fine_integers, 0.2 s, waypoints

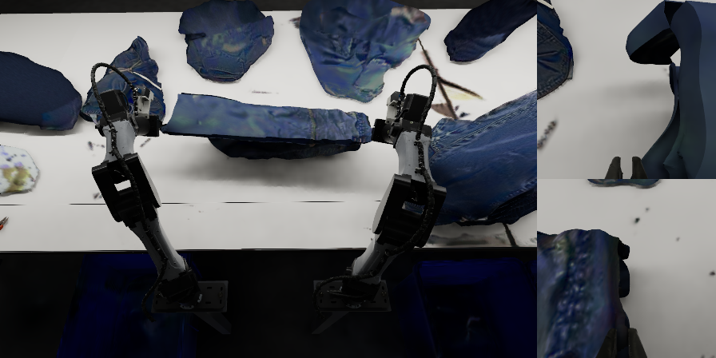R 453 -340 193, 68 7 -73, -8 -98 -17, 10. L 514 367 168, 69 -23 -69, -20 -97 12, 10. Camera -184 0 952, 52 0 -85, 0 -100 -1
45337,-34038,19341,-27937,2159,-10962,994,51358,36733,16753,27179,-2005,11337,964

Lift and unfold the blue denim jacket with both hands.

47139,-33729,19624,-27696,1743,-11424,500,53842,36542,19356,26519,-2853,12985,502
